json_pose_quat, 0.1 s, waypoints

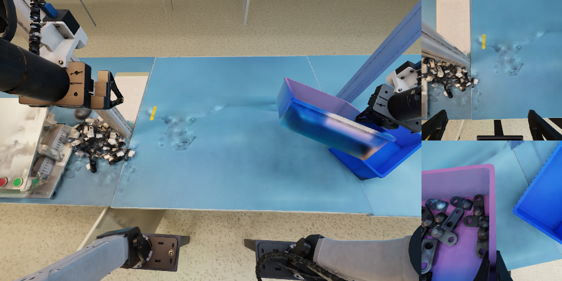R 320 -349 210, 35 7 -94, -39 -90 -21, 7. L 276 251 320, 48 0 -88, -1 -100 -1, 93. Camera 55 3 566, 48 5 -88, 5 -100 -3
{"right": {"position": [0.320, -0.349, 0.210], "rotation": [0.072, -0.960, 0.217, -0.164], "gripper": 0.007}, "left": {"position": [0.276, 0.251, 0.320], "rotation": [0.003, -0.969, 0.004, -0.248], "gripper": 0.093}}

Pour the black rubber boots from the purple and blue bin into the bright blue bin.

{"right": {"position": [0.282, -0.371, 0.220], "rotation": [0.060, -0.895, 0.431, -0.098], "gripper": 0.000}}
